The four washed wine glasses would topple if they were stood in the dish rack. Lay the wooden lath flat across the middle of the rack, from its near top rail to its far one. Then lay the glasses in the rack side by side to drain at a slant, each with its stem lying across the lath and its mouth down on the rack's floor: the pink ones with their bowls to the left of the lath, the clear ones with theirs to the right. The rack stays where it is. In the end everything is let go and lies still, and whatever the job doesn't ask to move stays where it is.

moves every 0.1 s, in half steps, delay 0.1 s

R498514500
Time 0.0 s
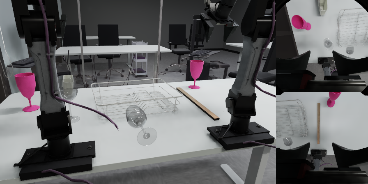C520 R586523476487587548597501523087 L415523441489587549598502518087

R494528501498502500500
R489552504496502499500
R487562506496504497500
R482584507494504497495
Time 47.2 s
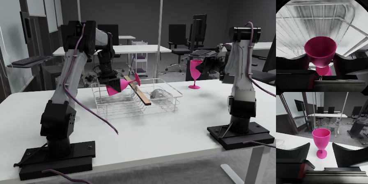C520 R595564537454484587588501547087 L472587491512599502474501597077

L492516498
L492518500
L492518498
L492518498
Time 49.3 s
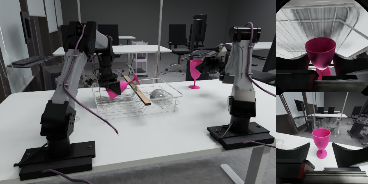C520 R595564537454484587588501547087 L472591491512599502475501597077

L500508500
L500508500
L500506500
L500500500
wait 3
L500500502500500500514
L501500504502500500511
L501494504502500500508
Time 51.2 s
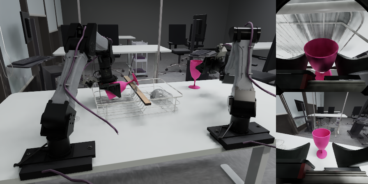C520 R595564537454484587588501547087 L472593490512599501475502597087

L502488502
L500496502
L500500500
hold
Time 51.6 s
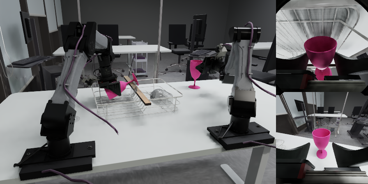C520 R595564537454484587588501547087 L472591491512599502475501597087

hold
R493504513
R489506526502500500500
R480514541
R475522548
R477518536
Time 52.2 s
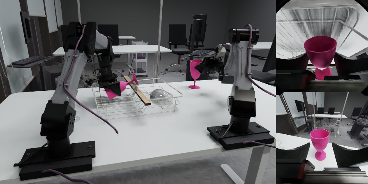C520 R594565542453482586588500548087 L472591491512599502475501597087

R481516533
R486514532
R485516534500506500500
R485516524
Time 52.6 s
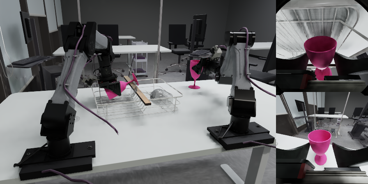C520 R591567546452482586587500549087 L472591491512599502475501597087

R490514520
R492512521
R490512522
R488514518
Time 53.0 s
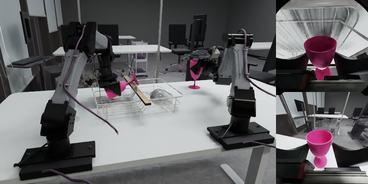C520 R590569549453482586588500548087 L472591491512599502475501597087

R488514518
R490512519
R491510515
R492510511
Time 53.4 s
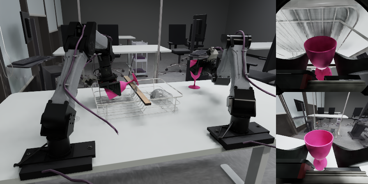C520 R589570551453482586588500548087 L472591491512599502475501597087

R495508507
R495508507
R495508507498504502495
R495508507498504502495
R497506506498502500494
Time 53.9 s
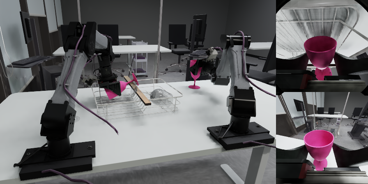C520 R588570552454482587588500547083 L472591491512599502475501597087

R502504502500502500494
R502500502502502500494
R502500500500500500494
R500498500500500500494
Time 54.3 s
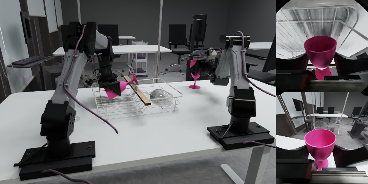C520 R589571552454483587589501546077 L472591491512599502475501597087

R500498500500500500495
R500498500500500500495
R500498500500500500507
hold
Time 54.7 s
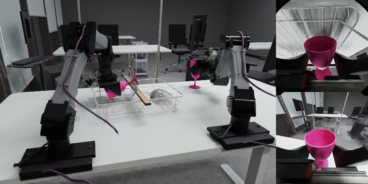C520 R589571552455483587589501546077 L472591491512599502475501597087

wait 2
R498486498 L501488504502500498500
R498476498504500499500 L500472510504500499500
R499462496 L498454510506500499500
R499448496 L495444505
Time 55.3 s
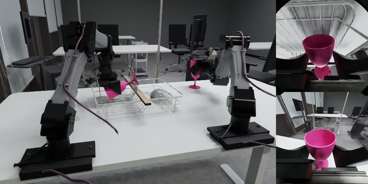C520 R589571552454483587589501546077 L472588493513599505475498597087

R499426496 L492438498
R499406496508500500500 L489430502
R483390482507496493500 L480428498504502501500
R465386469504492489500 L472426495505504505500
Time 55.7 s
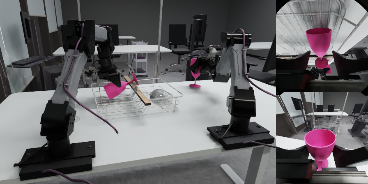C520 R589566552455487588589503546077 L472577492513599505475498597087

R431398448502484478500 L446430471504516511500
R401422430498478467500 L426428451505528517500
R385442421496476458500 L406424435506540522500
R383444421500476455500 L398422428508546524500
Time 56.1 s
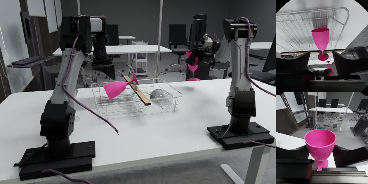C520 R575557545446502584584499554077 L462565488508599507484494598087

R388434424507476452500 L397430421507552526500
R396430427507478452500 L397440419505554527500
R401434430507480452500 L398446417503556529500
R404426437511480455500 L400446418501556529500
